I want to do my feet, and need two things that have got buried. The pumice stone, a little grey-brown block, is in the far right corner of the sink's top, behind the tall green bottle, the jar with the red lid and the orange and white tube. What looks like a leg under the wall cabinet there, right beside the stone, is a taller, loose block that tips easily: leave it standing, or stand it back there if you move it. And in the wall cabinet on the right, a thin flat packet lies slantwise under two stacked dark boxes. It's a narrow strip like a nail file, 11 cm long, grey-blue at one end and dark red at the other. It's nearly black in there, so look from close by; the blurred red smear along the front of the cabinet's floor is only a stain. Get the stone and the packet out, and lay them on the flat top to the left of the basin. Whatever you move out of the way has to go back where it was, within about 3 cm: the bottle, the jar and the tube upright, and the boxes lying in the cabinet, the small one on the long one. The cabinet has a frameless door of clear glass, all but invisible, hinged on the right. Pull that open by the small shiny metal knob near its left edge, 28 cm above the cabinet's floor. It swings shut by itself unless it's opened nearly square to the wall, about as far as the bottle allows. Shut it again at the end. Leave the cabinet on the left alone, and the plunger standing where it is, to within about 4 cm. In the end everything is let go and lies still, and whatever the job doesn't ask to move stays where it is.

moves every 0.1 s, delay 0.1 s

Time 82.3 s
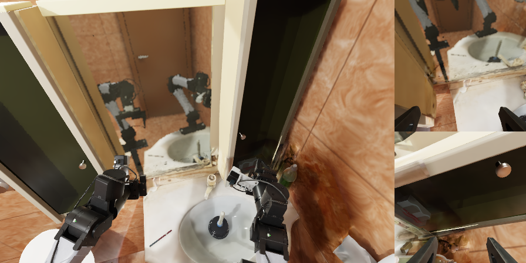C545 R555642341509516598531406512060 L440647336498554584600502502092

R519528491500508519500
R521529491501509519500
R520529492502509520500
R517525493502508517500
R519525493503508518507
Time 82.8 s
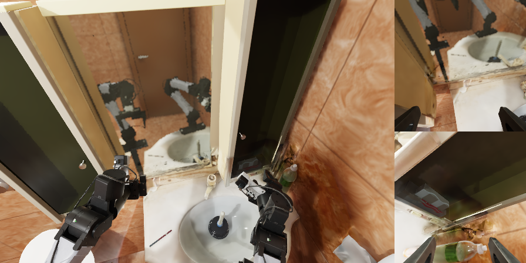C545 R563657338515524596554417512062 L440647336498554584600502502092

R521525493504509519507
R519522493503508516500
R518525493503508518500
R519526494503508519500
R518524494503508516500
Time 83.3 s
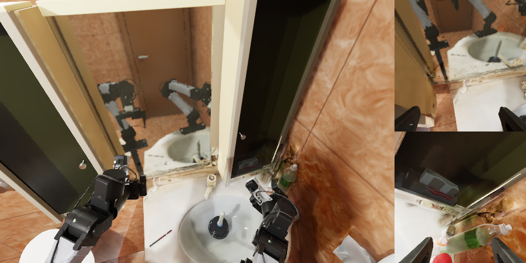C545 R570667335518528594572431506069 L440647336498554584600502502092

R518526494502508517507
R520529494502508518507
R519526495502508516500
R519530494501508517500
R520530494502508518500
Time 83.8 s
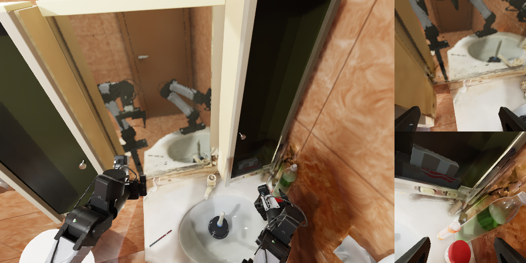C545 R576679333520534592586449500075 L440647336498554584600502502092

R519525494502508515500
R519529494501508516500
R519530494502508517500
R518524494502508514500
R518525493502508514500
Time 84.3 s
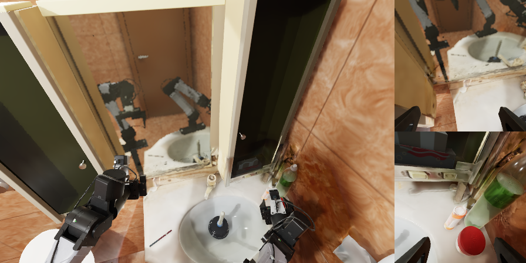C545 R584693330520542588595471492075 L440647336498554584600502502092

R517525494502507514500
R518524493502507513500
R511517495502506509500
R509513496502505507500
R508512496502504506500
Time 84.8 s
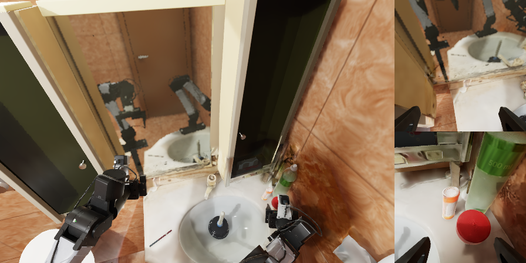C545 R589701329519545587598487486075 L440647336498554584600502502092

R510515495500505508500
R509514495500504507500
R508510496501504505500
R508508497501504504500
R508506497501504504500
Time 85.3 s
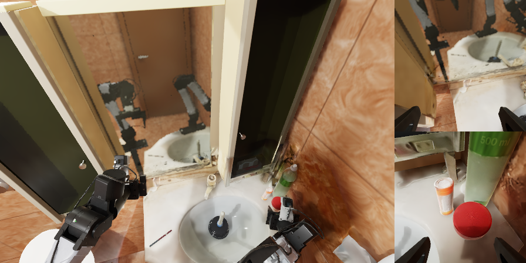C545 R591706328518548586598496482075 L440647336498554584600502502092

R508507496500504504500
R508507496500503504500
R507504497500503502500
R507501499
R507498499
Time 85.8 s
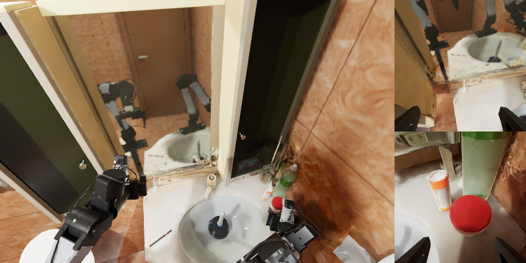C545 R592709327517549585598500480075 L440647336498554584600502502092

R507498499
R506499499
R506499499
R506499499
R505499499
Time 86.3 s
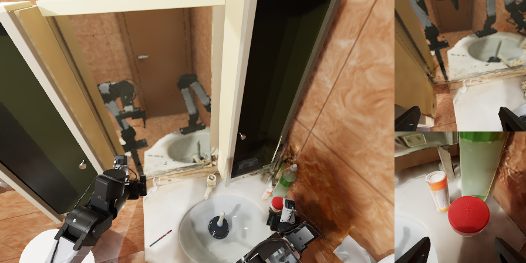C545 R592709327518549585598500480075 L440647336498554584600502502092

R503499500
R502498500
R502499500
hold
hold
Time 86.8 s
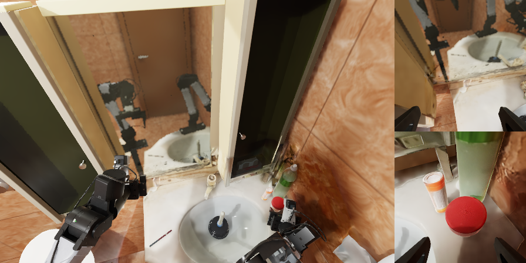C545 R593709327518549586598500479075 L440647336498554584600502502092

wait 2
R503503505
R506505511
R509508518500502500500
R511510524
R511509524501503497500
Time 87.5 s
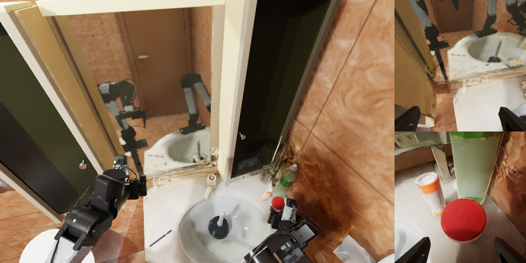C545 R594712331517549585598503479075 L440647336498554584600502502092

R512508522501503496500
R511505518501503496500
R510503515501503496500
R508500510501502496500
R504500505500502497500
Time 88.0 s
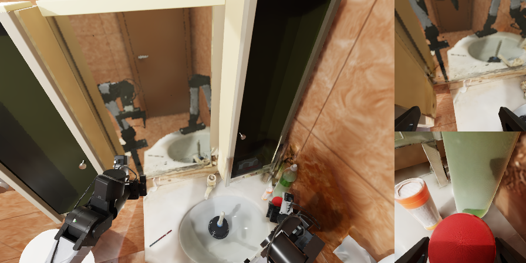C545 R597715338518548586598502478075 L440647336498554584600502502092

R502499503500502498494
R501501503499501499494
R500502502499501499488
R499502501499501499488
R499503500499501499488
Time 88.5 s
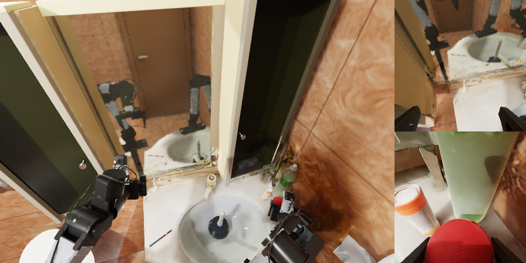C545 R598715339520547586597500477061 L440647336498554584600502502092

R499503498499501500488
R499503497499500500494
R498504497499500500494
R498501497499500500494
R498498496499500500504
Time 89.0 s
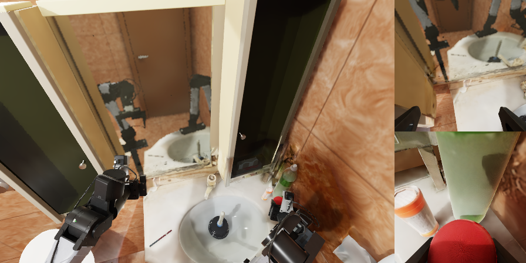C545 R598715339521547586597500477060 L440647336498554584600502502092

R497488496
R497479495
R497480496
R499485498
R500493499
R500494500
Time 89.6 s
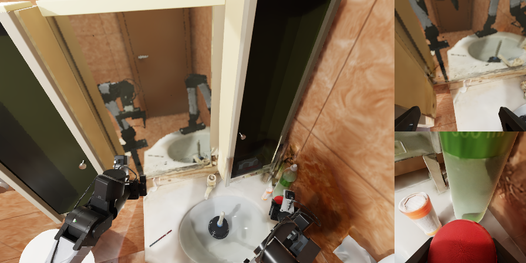C545 R597711337521549585597500476060 L440647336498554584600502502092

R502492501
R503490501
R502490501
R501491502502498498500
R500495501
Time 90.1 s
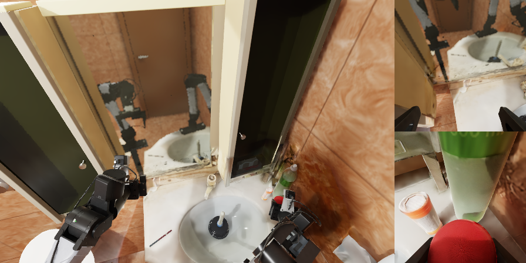C545 R597710338521549585597500476060 L440647336498554584600502502092

R499498501
R498499500
R498499500
hold
hold
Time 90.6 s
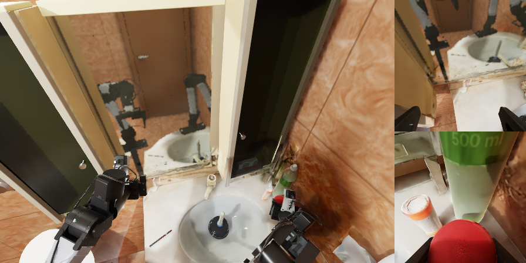C545 R597710338520549585597500477060 L440647336498554584600502502092

hold
hold
hold
hold
R490498495500502500500
R479496491
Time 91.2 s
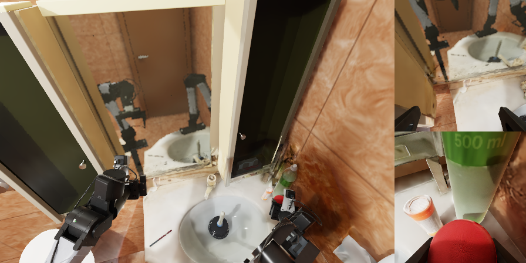C545 R597709338520548586597500477060 L440647336498554584600502502092

R465497491499504501500
R455503493497506503500
R458510495496507506500
R465512501495510506500
R471514507495512506500
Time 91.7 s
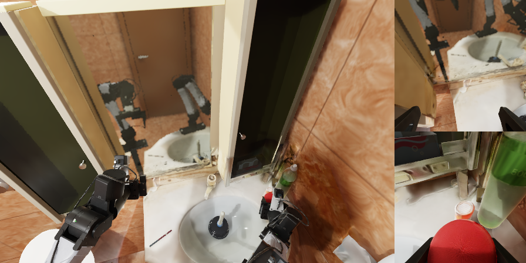C545 R581702338520543588598496480060 L440647336498554584600502502092

R477515508495512506500
R486515512495514505500
R493514519496516503500
R495512524497515502500
R505506531501515500500
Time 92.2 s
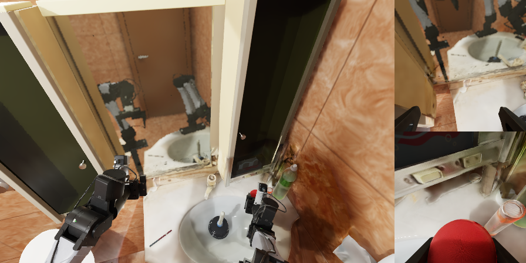C545 R566709345517553583598501480060 L440647336498554584600502502092

R516497533505515497500
R519495533507514496500
R516494527507512496500
R514496520507510497500
R512499515507509497500
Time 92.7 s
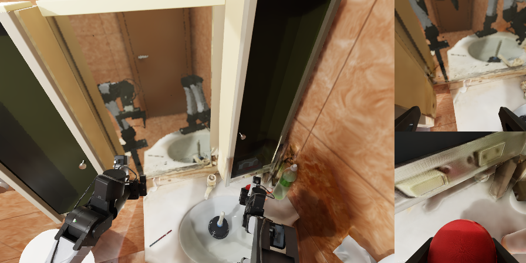C545 R567712355524553581596500472060 L440647336498554584600502502092

R511502512506508497500
R509502510505507497500
R508499510505506498500
R508497509505506498500
R507500507505506498500
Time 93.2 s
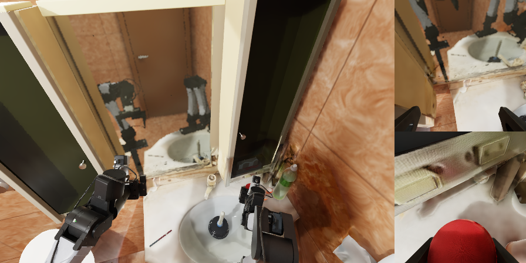C545 R569715357525552582596500471060 L440647336498554584600502502092

R507503506504506498500
R506503504503506498500
R505503502502506499500
R505503501501506499500
R505503500501506499500
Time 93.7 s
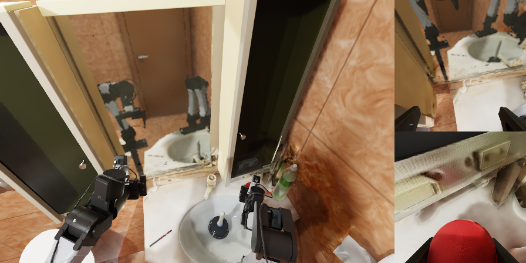C545 R569715358526550583596500471060 L440647336498554584600502502092

R505503500501506499500
R505503500501506499500
R505503500501505499500
R504503499500504499500
R503503498
R502503497
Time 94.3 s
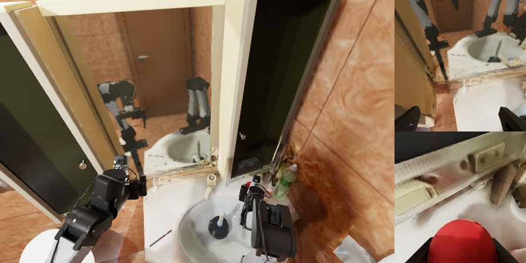C545 R570715359530548583594500466060 L440647336498554584600502502092

R501503498
R500503498
R500503498
R499503498
R499503498
R499503498
R499503498
R499503498
R500503498
R499503498
R499503498499499500517
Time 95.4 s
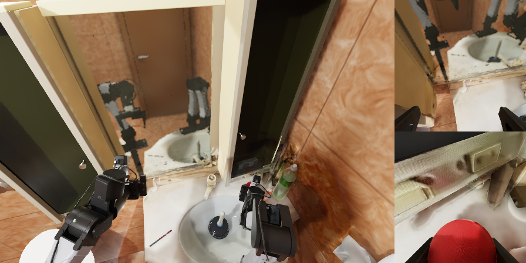C545 R570715359531547583594499465060 L440647336498554584600502502092

R500503498499499500517
R499502499499499500511
hold
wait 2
R496495492
R493489484
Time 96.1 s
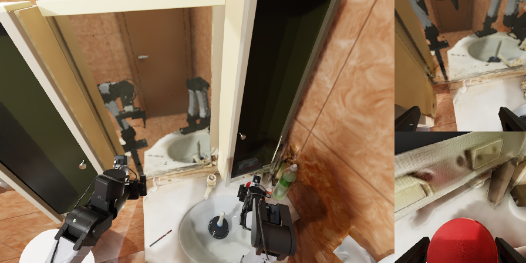C545 R570716358531548582594499466076 L440647336498554584600502502092

R488480473
R486471468
R498473466500505501488
R508482467497509501488
R515495470494511503493
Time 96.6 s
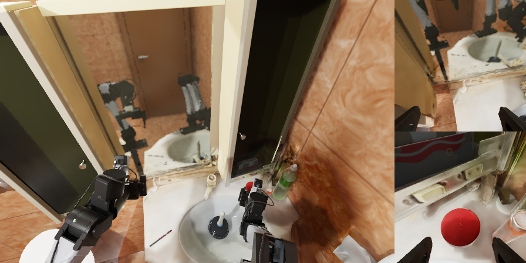C545 R568702348532542585594499465065 L440647336498554584600502502092

R521505475493512504488
R523508481494513504488
R522506487496512503494
R519499492499510502500
R518496495500509502500
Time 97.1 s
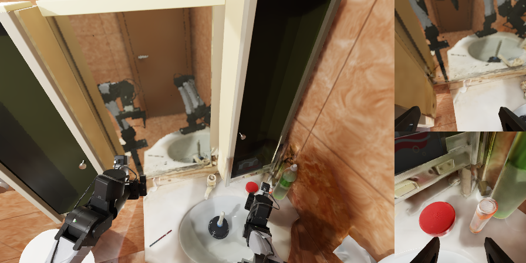C545 R575704342541548577589497454053 L440647336498554584600502502092

R516494497501508502500
R515492499502508502500
R515490501502507501500
R516489502503507501500
R516488502503507501500
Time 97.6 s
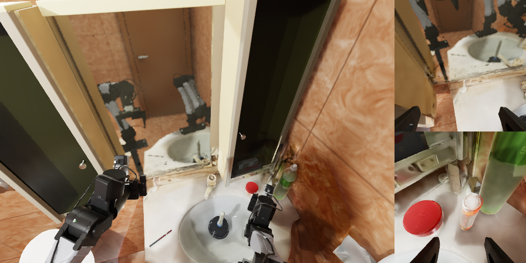C545 R579705340545550574586497450053 L440647336498554584600502502092

R513488503503506501500
R510488504503505501500
R508489504503504501500
R507490503503504501500
R507491503503504501500
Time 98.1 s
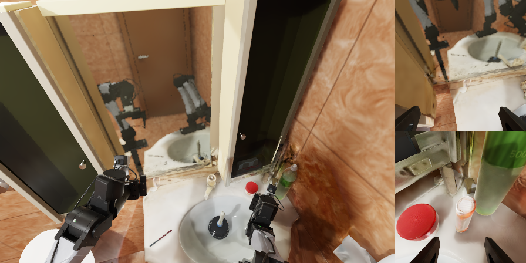C545 R580704340546550573585497448053 L440647336498554584600502502092

R507490503503504501500
R506491503503503500500
R504494502
R502498500
hold
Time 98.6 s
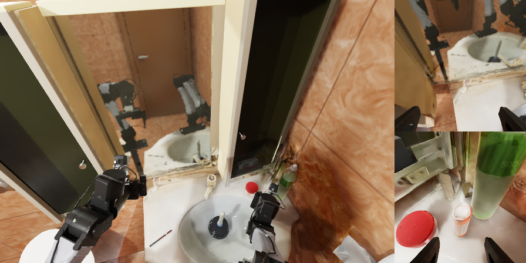C545 R582702340548548573584499445053 L440647336498554584600502502092

hold
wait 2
R504502506
R507506511
R512509518
R514506523503500498500
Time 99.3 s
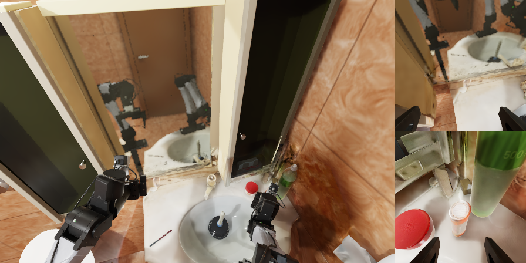C545 R584707342548553570583498444053 L440647336498554584600502502092

R515501525505499497500
R514497525507498496500
R512495521507498496500
R508496519506497497500
R504494515505497497494
